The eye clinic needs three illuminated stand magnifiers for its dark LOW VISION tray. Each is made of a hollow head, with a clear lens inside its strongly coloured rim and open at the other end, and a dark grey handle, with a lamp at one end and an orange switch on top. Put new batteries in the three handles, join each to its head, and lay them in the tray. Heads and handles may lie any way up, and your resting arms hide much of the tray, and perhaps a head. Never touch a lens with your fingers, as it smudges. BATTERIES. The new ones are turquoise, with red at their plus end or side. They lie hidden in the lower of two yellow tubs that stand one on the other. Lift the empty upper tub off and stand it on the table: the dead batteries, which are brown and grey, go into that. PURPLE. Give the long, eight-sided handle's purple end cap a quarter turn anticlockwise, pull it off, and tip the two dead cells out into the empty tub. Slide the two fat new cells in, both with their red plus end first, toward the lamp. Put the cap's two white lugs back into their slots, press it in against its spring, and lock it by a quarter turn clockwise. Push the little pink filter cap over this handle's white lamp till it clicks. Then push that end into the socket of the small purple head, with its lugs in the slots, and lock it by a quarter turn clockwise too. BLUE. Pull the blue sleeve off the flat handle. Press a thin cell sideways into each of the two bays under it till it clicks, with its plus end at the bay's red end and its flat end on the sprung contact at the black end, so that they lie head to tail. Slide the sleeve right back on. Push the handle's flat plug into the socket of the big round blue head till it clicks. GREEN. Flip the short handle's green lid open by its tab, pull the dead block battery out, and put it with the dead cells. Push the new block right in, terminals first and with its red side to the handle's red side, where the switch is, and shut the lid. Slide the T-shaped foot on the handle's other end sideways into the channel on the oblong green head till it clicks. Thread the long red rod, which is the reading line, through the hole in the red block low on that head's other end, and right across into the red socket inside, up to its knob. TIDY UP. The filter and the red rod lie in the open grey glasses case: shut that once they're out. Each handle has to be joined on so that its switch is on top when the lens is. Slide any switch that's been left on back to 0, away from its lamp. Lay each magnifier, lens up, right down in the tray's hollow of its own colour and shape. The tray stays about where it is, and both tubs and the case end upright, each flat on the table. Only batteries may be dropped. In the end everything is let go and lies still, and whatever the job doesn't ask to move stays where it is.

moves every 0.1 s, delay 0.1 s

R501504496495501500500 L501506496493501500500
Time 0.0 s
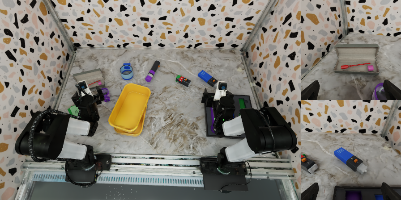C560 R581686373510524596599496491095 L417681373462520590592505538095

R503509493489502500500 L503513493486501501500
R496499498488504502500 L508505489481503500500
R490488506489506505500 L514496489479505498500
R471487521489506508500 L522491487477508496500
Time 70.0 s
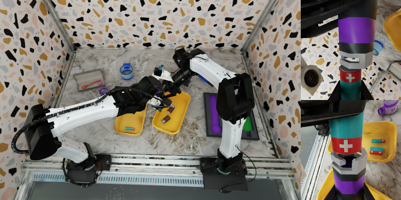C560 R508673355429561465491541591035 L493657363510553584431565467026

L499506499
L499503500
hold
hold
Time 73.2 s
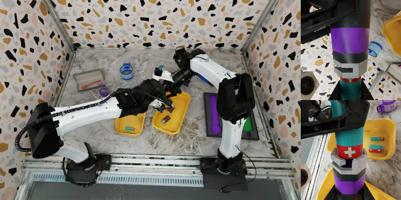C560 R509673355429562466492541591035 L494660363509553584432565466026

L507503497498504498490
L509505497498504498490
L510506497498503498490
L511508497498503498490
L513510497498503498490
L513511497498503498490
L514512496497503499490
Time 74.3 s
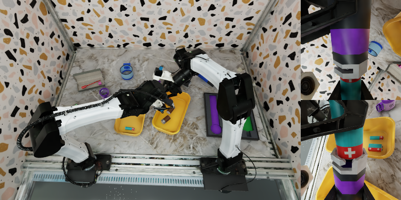C560 R509674356430563466493541591035 L494660363507552585432565466026

R498498499 L513511496496505498490
R498498499 L513511496496505498490
R498498499 L512511496496505498490
R498498498 L512511496496505498490
R498498499 L512511496496505498490
R498498499 L511511496495505499490
R497498499 L509510497495505499490
R497497500 L508509497495506499490
R497497501500500502490 L506507497494507499490
R497497501 L505506497494507498490
R496496502501500503490 L504504497494507498490
R495495502501500503490 L505504496494507498490
R495495502501500504490 L505503496494507498490
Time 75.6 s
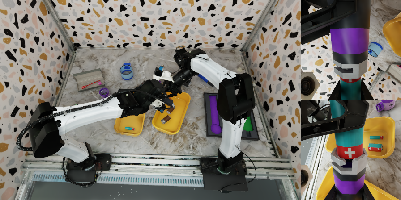C560 R509674356430563466493541591035 L494660363508553585432565466026

R494494502501500504490 L506504494494507498490
R493493502501500505490 L508505493495507498490
R493492502501500505490 L508506493495507499490
R492491501501499506490 L507506493495506499490
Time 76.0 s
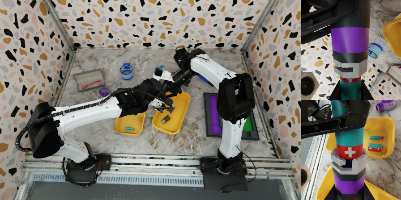C560 R509674356430563467493541591035 L494661363510554584432565466026

R492491501501499506490 L508507493495506499490
R492491501501499506490 L508507494495506499490
R492491501501499506490 L508507494495506499490
R493491500501499505490 L508507494496505499490
R495493500501500504490 L509508495497504499490
R498495501500500503490 L511509495498503499490
R499497501 L511509495498503499490
R500498500500500501490 L513511495497503499490
R505504500500501496490 L509510497
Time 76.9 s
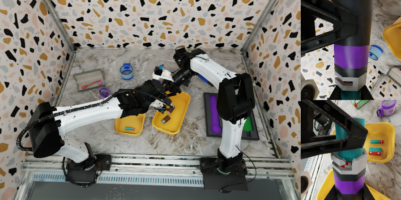C560 R508672356427560466491540591035 L496661362511554583432565467026

R507506501500501495490 L506508498
R507506501500501495490 L507509498
R507506501500501495490 L507508498
R507506501499501495490 L506508498
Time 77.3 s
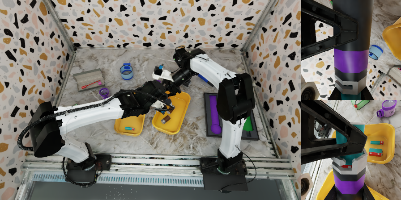C560 R507672356427560466490540591035 L497662362511553584432565467026

R507506501499501495490 L506508498
R506505500499501496490 L506508498
R506505500499501496490 L506507498
R505505500499501496490 L506507499
R505504501499501497490 L505506499
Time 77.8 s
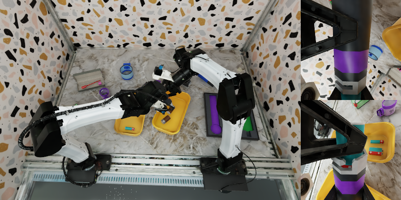C560 R508672356428561466491540591035 L497662362510554584432565467026

R504503501 L504505499
R502502501 L503503499
L502502499
L501502499
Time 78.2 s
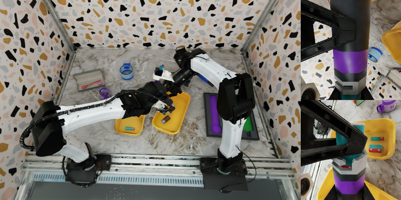C560 R509673355429562466492541591035 L498663362511554583432565466026

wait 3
L499500500
L497500501
L496499501500500501519
L495498501500500501519
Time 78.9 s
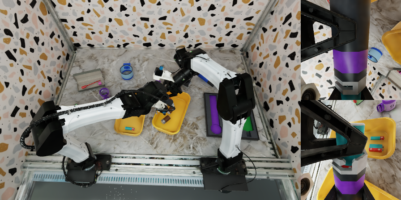C560 R509673355430562466493541591035 L498663362512555583432565466027

L494498501500500501515
R501503501 L490494502501498502500
R503505501501500497490 L487492500502497503500
R503505501501500497490 L486491496502497503500
